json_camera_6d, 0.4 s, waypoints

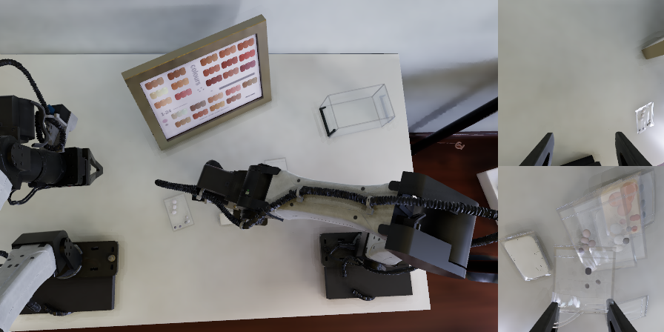R 1 68 840, -5 8 100, 7 -99 8, 43. L -324 10 779, 23 8 97, 97 -8 -23, 58. Camera 867, 7 -21 -97
{"right": {"position": [0.001, 0.068, 0.840], "rotation": [-0.996, -0.077, -0.049, 0.073, -0.994, 0.083], "gripper": 0.043}, "left": {"position": [-0.324, 0.010, 0.779], "rotation": [-0.056, -0.994, 0.096, 0.970, -0.077, -0.229], "gripper": 0.058}}

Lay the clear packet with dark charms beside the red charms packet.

{"right": {"position": [0.067, 0.086, 0.826], "rotation": [-0.998, -0.013, -0.056, 0.002, -0.982, 0.187], "gripper": 0.037}, "left": {"position": [-0.324, 0.010, 0.778], "rotation": [-0.055, -0.994, 0.095, 0.970, -0.076, -0.229], "gripper": 0.058}}
